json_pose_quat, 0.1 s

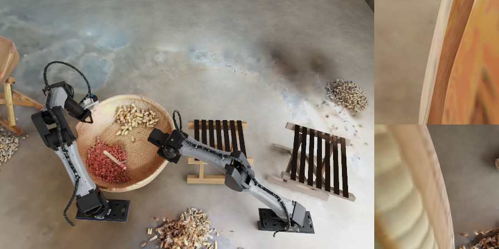R 249 131 305, 14 18 -97, -37 -90 -22, 14. L 418 558 311, 1 -23 -97, -45 -87 20, 14. Camera -98 31 1202, 51 2 -86, 5 -100 1
{"right": {"position": [0.249, 0.131, 0.305], "rotation": [0.102, -0.974, 0.197, -0.054], "gripper": 0.014}, "left": {"position": [0.418, 0.558, 0.311], "rotation": [0.111, 0.966, -0.230, 0.030], "gripper": 0.014}}

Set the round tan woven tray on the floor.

{"right": {"position": [0.240, 0.149, 0.294], "rotation": [0.120, -0.970, 0.200, -0.068], "gripper": 0.000}, "left": {"position": [0.434, 0.571, 0.299], "rotation": [0.073, 0.970, -0.224, 0.062], "gripper": 0.000}}
